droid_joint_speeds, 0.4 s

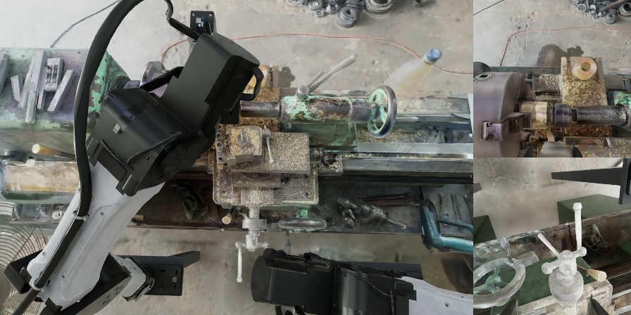R joints 81 82 82 -75 0 -91, 47 -20 1134, 4 26 -96, 14 95 27, 49. L joints -41 102 131 -81 -26 -30, 350 108 1302, 72 -2 -70, -2 -100 1, 24. Camera 102 52 1722, 28 2 -96, 2 -100 -2

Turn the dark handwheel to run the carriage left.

[0.18, 0.07, 0.02, -0.05, 0.18, 0.03, 0.46, 0.00, 0.01, 0.01, -0.01, 0.00, 0.01, 1.00]
